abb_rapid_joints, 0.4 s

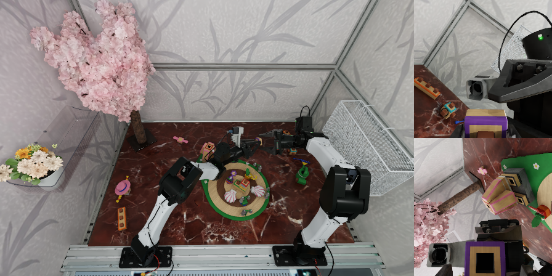R joints -5 102 80 -36 -62 67, 418 -189 204, 33 86 -40, -60 -14 -78, 56. L joints -43 134 84 62 23 -44, 423 -169 195, 40 -90 19, -76 -21 62, 31. Camera -128 68 882, 64 -1 -77, -1 -100 0
T_ROB_R: MoveAbsJ [-4.6,102.1,80.3,-36.0,-61.6,66.6], vmax, fine, tool0;
T_ROB_R: g_MoveTo 56.3;
T_ROB_L: MoveAbsJ [-42.6,134.1,83.6,62.3,23.4,-43.6], vmax, fine, tool0;
T_ROB_L: g_MoveTo 30.7;

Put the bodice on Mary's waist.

T_ROB_R: MoveAbsJ [-3.4,102.8,78.9,-29.4,-59.3,71.1], vmax, fine, tool0;
T_ROB_R: g_MoveTo 57.0;
T_ROB_L: g_MoveTo 0.0;
